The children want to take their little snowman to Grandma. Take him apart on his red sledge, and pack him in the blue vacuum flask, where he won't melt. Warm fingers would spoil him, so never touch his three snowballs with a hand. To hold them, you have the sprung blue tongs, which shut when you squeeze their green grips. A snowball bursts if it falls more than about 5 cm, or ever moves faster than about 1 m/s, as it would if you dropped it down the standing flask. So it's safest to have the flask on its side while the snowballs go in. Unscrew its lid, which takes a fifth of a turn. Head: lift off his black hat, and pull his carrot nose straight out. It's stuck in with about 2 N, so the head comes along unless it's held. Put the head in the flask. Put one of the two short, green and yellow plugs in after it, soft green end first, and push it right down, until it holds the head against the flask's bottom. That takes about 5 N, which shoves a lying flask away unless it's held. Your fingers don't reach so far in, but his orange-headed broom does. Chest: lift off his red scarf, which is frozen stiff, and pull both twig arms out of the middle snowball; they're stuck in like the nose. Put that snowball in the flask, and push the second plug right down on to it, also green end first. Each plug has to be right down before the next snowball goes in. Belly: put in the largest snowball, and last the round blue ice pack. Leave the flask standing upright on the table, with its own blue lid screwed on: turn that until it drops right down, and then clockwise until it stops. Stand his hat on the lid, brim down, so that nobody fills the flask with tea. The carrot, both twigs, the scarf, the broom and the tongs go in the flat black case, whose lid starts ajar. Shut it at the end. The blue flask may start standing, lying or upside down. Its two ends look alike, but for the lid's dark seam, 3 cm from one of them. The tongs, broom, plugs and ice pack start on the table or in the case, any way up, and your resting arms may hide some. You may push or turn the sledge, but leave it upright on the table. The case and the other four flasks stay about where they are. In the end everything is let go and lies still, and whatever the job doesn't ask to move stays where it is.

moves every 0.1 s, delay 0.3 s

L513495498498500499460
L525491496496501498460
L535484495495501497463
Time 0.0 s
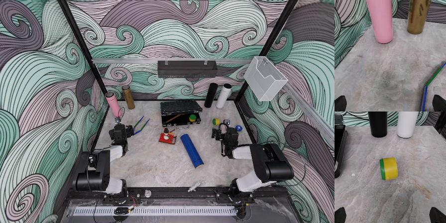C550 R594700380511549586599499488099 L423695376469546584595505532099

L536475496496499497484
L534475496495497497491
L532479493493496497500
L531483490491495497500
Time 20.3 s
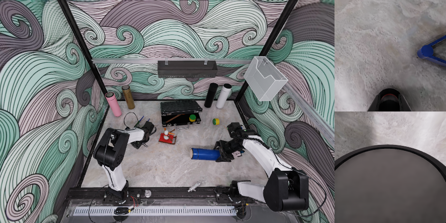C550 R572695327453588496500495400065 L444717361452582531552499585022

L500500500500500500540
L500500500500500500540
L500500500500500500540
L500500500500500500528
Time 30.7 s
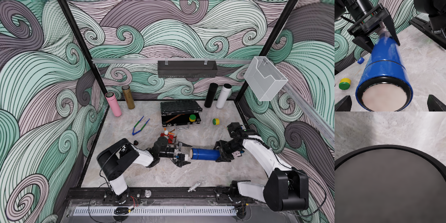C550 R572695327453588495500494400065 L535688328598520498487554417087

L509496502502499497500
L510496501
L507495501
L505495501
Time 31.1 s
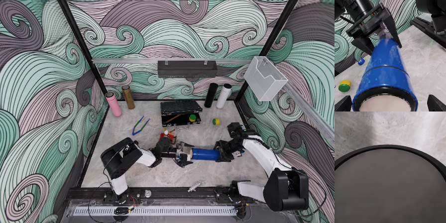C550 R572695327453588495500494400065 L538688328598520499488554417087

L502495501
L501495501
L501495500
L501495500
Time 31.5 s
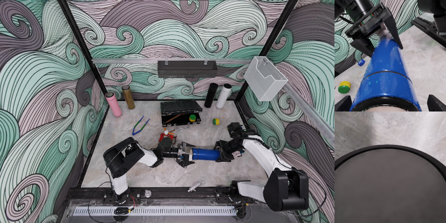C550 R572695327453588495500494400065 L540688328598520499488555417087

L501496500
L501497500
hold
hold
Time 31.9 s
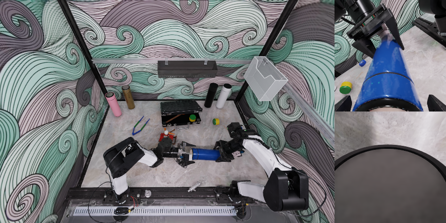C550 R572695327453588495500494400065 L540687329598518500489556418087

hold
hold
L500501500500500501461
L500501500500500501461
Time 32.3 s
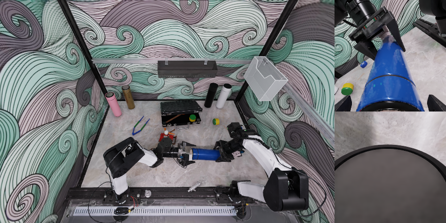C550 R572695327453588495500494400065 L540687329598517500490556418087

L500501500500500501479
L500501500500500500486
L500501500500500500486
L500501500500500500486
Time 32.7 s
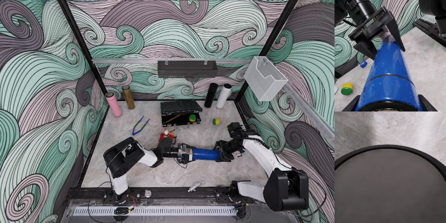C550 R572695327453588495499494400065 L540687329598518500490556418064

L499501500488499500490
L499501500476497500490
L500501500466495500490
L500500500460494500490
L499500501456494501490
L499500501455493500490
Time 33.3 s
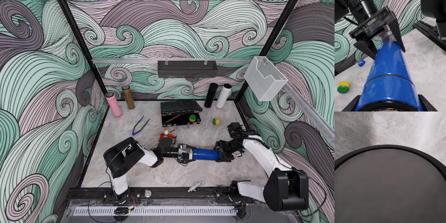C550 R572695327453588495499494400065 L540687328598517499491545411064

L499500501455493500490
L499500500456494500490
L499500500456494500490
L499500500456494500490
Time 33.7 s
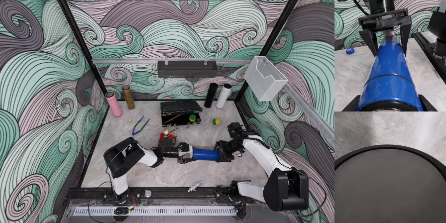C550 R572695326454589495499494400065 L540688328599517499498506400064

L499500499456494500490
L499500500457494500490
L499500499457494500490
L499500499457494500490
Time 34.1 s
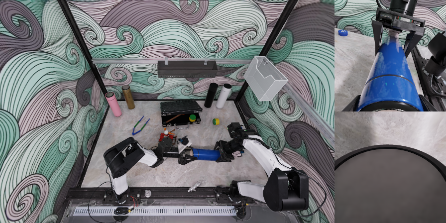C550 R572695326454589495499494400065 L540688328599516499505465406064

L497499501468496500490
L496499502480497500490
L493499501490499500490
L492498500495500500490
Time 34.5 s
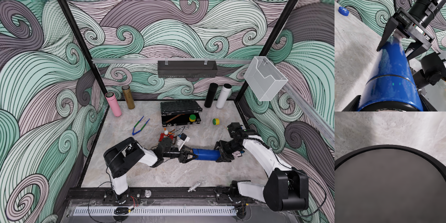C550 R572695327454589495500494400065 L540688328599516500511432427064

L487498499
L482497498
R500500498 L478497497
R500500497 L478497496
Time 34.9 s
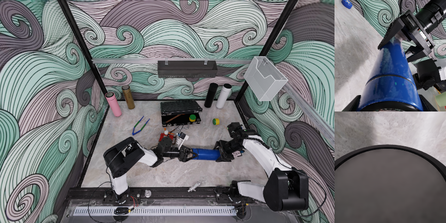C550 R572695327454589496500496400065 L540688328599516500512427433064

R500500497 L481497495
R500500497 L485497494
R500500497 L485498494
R500500497 L485497494
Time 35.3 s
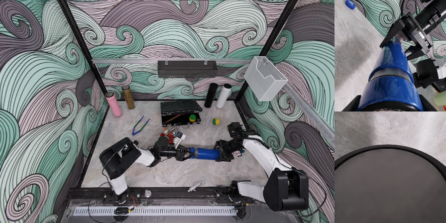C550 R572695328454588496499495400065 L535687329599516501513426434064

R501500497 L484497495
R501500498 L485495495
L488495495502502498490
L491496494502502499490
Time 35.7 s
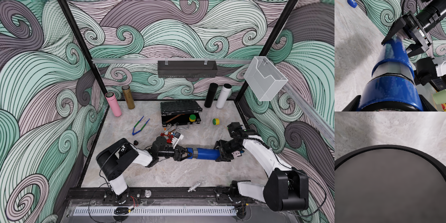C550 R572695327453588496499495400065 L532687329599517501514425435064

L493496495502502499490
L494495495503502498490
L494495495503502498490
L494495495503502498490
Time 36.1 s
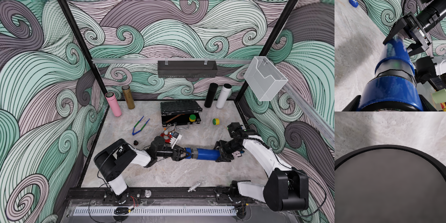C550 R572695327453588495499494400065 L531687329599517501514425436064

L496494496503502498490
L498494498503502498490
L499496499
hold
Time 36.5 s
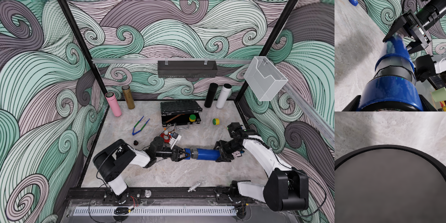C550 R572695327453588495499494400065 L529687327599517500513425435064

hold
hold
hold
hold
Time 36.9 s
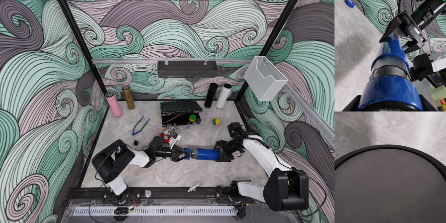C550 R572695327453588495499494400065 L529686327599516499511426433064

R500512500500500495490 L490500501500500506490
R499523500500499492490 L480501501500500511490
R498534500500499488490 L467502500500500519490
R499542499500501487490 L461509497498501525490
R501542501501502489490 L458517495495502530490
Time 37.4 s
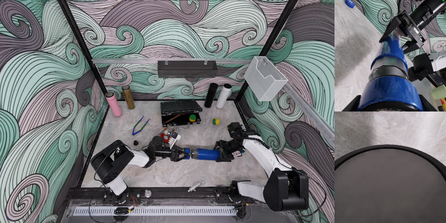C550 R572696327456590496501495400065 L527684328598517500513428432064

R502539504502504491490 L456521493494503533490
R502534506502504494490 L452524490492503534490
R501529506503503496490 L449524486492503535490
R501519505503502498490 L448524488492503535490
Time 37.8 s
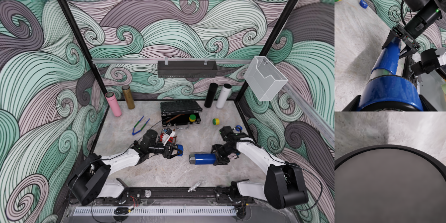C550 R571707325466594493502493400065 L515681331593536504528436429064

R501512503 L448524490493503535490
R500507501 L449526495494503534490
R500507499 L451530499494503534490
R501507497 L455534504493502533490
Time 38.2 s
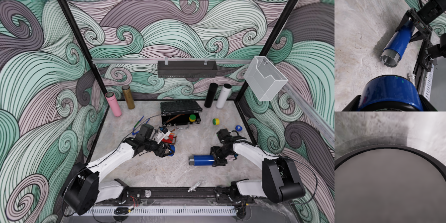C550 R571713327468595495501495400065 L502683331580560503544445429064

R501507496 L458534509494502532490
R501506496 L461533513495502530490
R500503497 L463532517496502529490
L465531519497502528490
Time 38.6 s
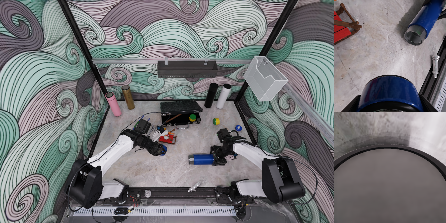C550 R571714327468595496500496400065 L490690335560580501557458430064

L465530520497501527490
L465529520497501527490
L465528521497501527490
L465527520497501527490
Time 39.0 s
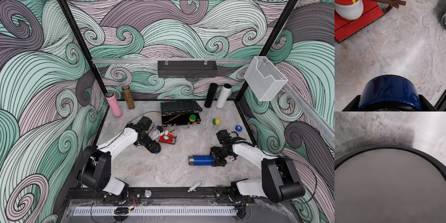C550 R571715327469595496500495400065 L481699342540592501565472429064

L467525518497500525490
L472519511497500521490
L477518507496500517490
L481517505497500514490
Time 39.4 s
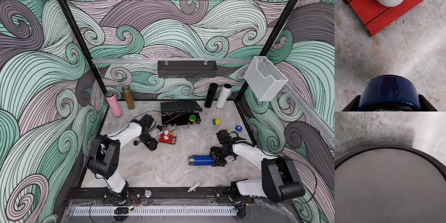C550 R571715327468595496500495400065 L474707351519598501568487428064

L484517504496500512490
L486515503496499511490
L488511501496499509490
L490509499497499507490
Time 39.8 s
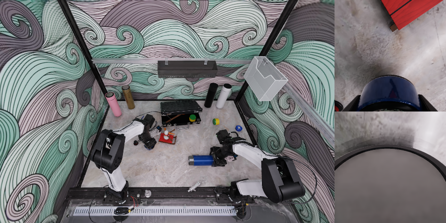C550 R571715327468595496500495400065 L469712354508600502569495428064

L492509498497499505490
L493512496496499505490
L492515493495499505490
L491517491493499506490
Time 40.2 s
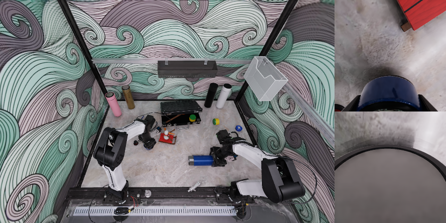C550 R571715327468595496499495400065 L469714356505600503569499428064

L491516489493499506490
L491513488493499506490
L491510488493499505490
L491509487493499505490
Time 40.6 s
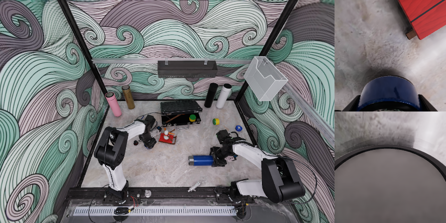C550 R571715327468595496499495400065 L469716357505600504569499428064

L491509487493499505490
L491509487493499505490
L491508487493499505490
L493506489494499504490
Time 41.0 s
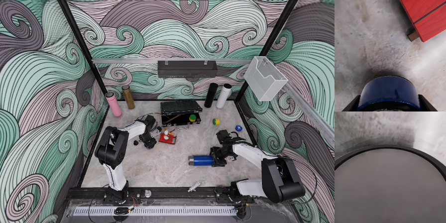C550 R571715327468595496499495400065 L469716357505600505569500428064

L495502493496499503490
L497500496
hold
hold
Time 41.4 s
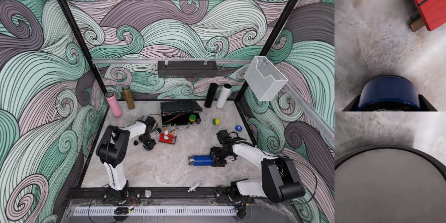C550 R571715327468595495499495400065 L467718355502600500569499428064

L501499502
L501499502
L501499502
L501499502
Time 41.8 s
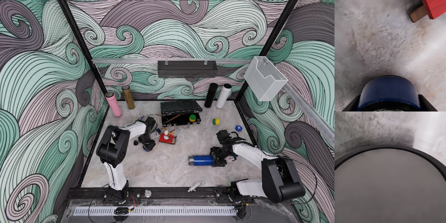C550 R571715327468595495499495400065 L466718354500600498569498428064

L501499502
L501499502
L501499502
L501499502
L501499502
L501499502
L501499502
L501499502
L501499502
L501499502
R500500501500500500521 L501500501501500499518
R500500501500500500521 L501500501500500499518
R500500501500500500516 L500500500500500500514
hold
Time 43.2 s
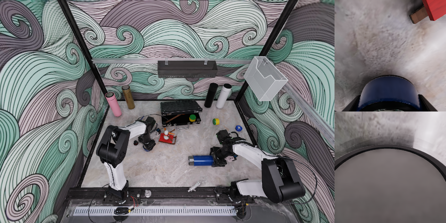C550 R571715327468595495499495400069 L466718354501600499570499428067

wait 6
L500485498
L500470497
L499459497
R503486500 L499458499501500497500
R506471500501499500500 L499464498501500495500
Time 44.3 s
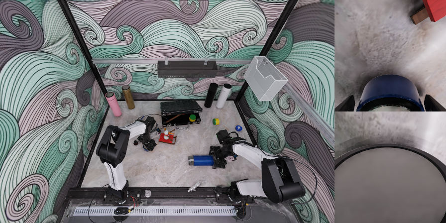C550 R571715327468595496499495400084 L466716354500600498570498428080

R509459500 L498472498501500493500
R509465497 L498480497500500494500
R504470498502494495500 L494486511507499492500
R497473501503489491500 L490492526513497490500
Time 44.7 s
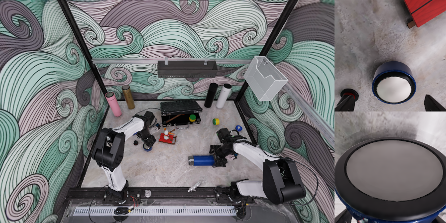C550 R572707329468595498500498400084 L466706356504600501571498429080

R497479503504490491500 L491495524513497491500
R495484512507490490500 L488496527515496491500
R496492517508491488500 L486496529515495491500
R494489524511488486500 L484494536518495489500
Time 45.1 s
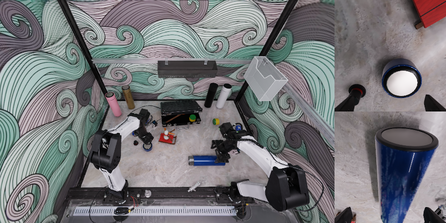C550 R570697331471596501508503400084 L462703361510599508574498433080

R493485530515487485500 L482493541521494487500
R494483533517486485500 L485495541522495486500
R494483534518486484500 L487496542523495485500
R495487536518485484500 L488498544524496484500
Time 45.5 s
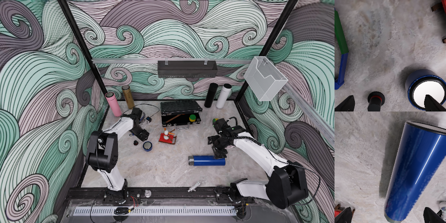C550 R567693336481598506520510403084 L455704369516596521580500440080

R494490537519485484500 L488500546525496484500
R494493538519484484500 L489504544524496485500
R493494539520484484500 L491507543522496486500
R492493541521484484500 L494504536519497488500
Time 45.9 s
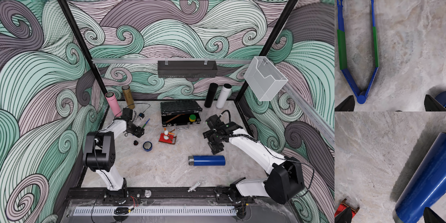C550 R564689345493598518538520409084 L448706380525588541585500448080

R491493542522484484500 L496499532518498489500
R494493533517488488500 L500495522514499492500
R494493531516489489500 L502494514510500495500
R495494529515490490500 L504496507506501497500
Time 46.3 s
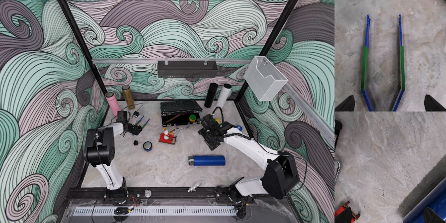C550 R561689353502595533556526421084 L444710389531578555588499453080

R493495528515490490500 L504498503504502498500
R495496522512493493500 L504500502503502498500
R497497519510494493500 L503500501503502498500
R498499517509495493500 L503501501
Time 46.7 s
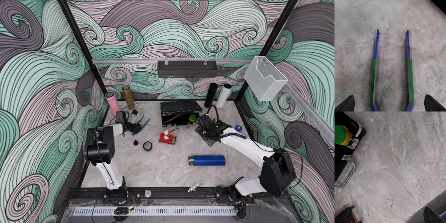C550 R559687360505590544567530431084 L444709393532573560588499453080

R497501516509495493500 L502502500
R497501515509495494500
R498501515508495494500
R498501515508495494500
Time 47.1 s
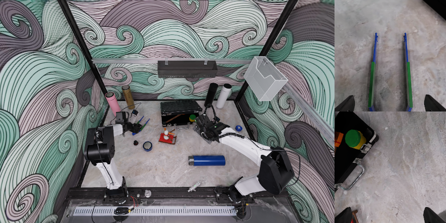C550 R557686364507586550572531438084 L445709393534571561588499452080

R498502513507496495500
R499502509506498496500
R500502507505499497500
R501502505504500498500
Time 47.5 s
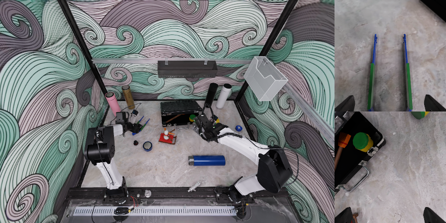C550 R556686367507583555576531443084 L445709393535571562588499452080

R502503505503500498500
R502503504503500498500
R502502503
R501501503
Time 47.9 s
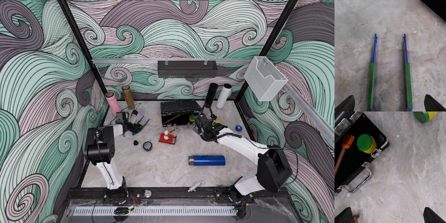C550 R556686368507582557578531445084 L445709393535571562588499452080

R500499502
hold
hold
hold
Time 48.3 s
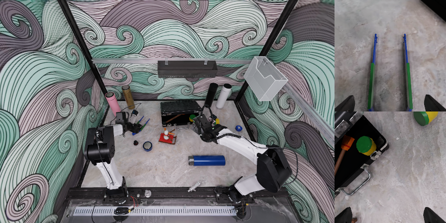C550 R556686369509581558578531446084 L445709393535571562588499452080

hold
R496500508504495496500
R492499518509490492500
R488500526513486488500
R486499531516484487500
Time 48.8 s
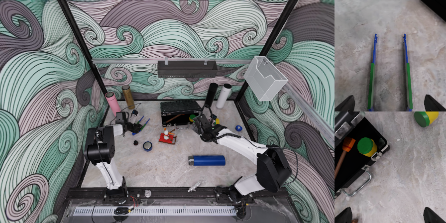C550 R556686369509580559579531446084 L445709393535571562588499452080

R486498534518484486500
R486497537519484487500
R485499538520483487500
R484500539520483487500
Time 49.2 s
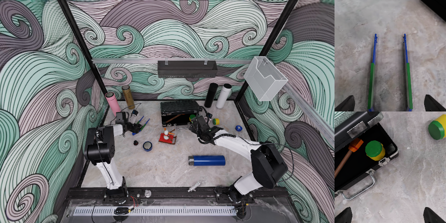C550 R553689376509572568589525462084 L445709393535571562588499452080

R485502539521482488500
R484502539522482488500
R485500538522483490500
R482498537521482491500
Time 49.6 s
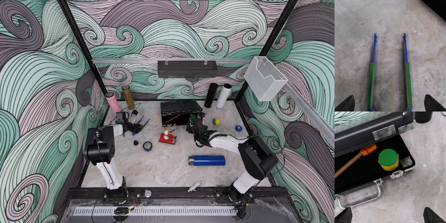C550 R548695385506561579597514482084 L445709393535571561588499452080

R482491543518484494500
R483487548516487496500
R485482544513490499500
R485476546511493502500
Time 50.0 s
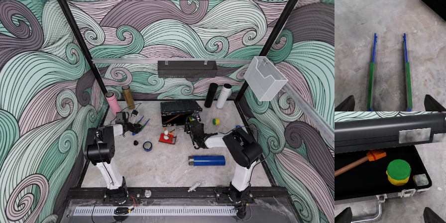C550 R545702394501549587600502498084 L445709393535571561588499452080

R487477545508495503500
R490469539506496503500
R494465529503496503500
R495462523500497502500
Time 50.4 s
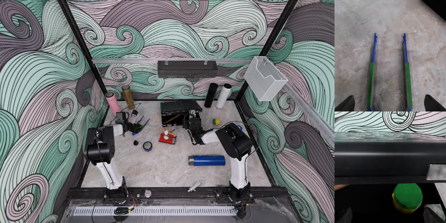C550 R542700407497542591600499503084 L445709393535571561588499452080

R495452527501497503500
R494440532505497504500
R492432538508497506500
R492430541509497506500
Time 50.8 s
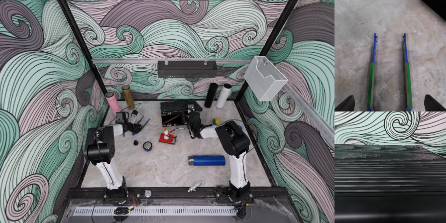C550 R542697413499546589600496503084 L445709393535571561588499452080

R492434541508497506500
R493444539507497506500
R494456533506497506500
R495462528506498505500
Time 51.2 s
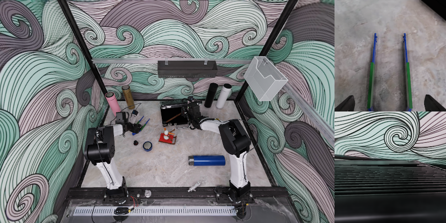C550 R540684424497544590600497504084 L445709393535571561588499452080

R496467525506498505500
R496469522506498505500
R497472517506498505500
R498474516506498505500
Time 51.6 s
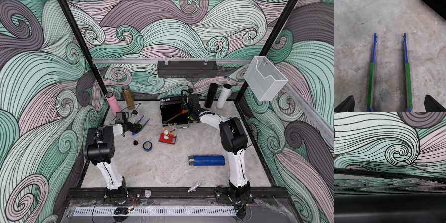C550 R539678431497544590600497505084 L445709393535571561588499452080

R498474516506498505500
R498472518506498505500
R498472518506498505500
R499472517506498505500
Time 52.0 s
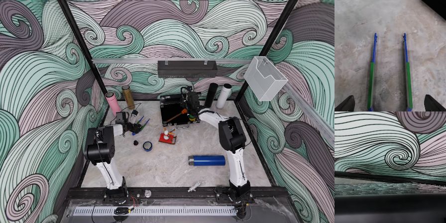C550 R538676434497544590600497504084 L445709393535571561588499452080

R499474515506498505500
R499475513506498505500
R500476511507498505500
R500476510507498506500
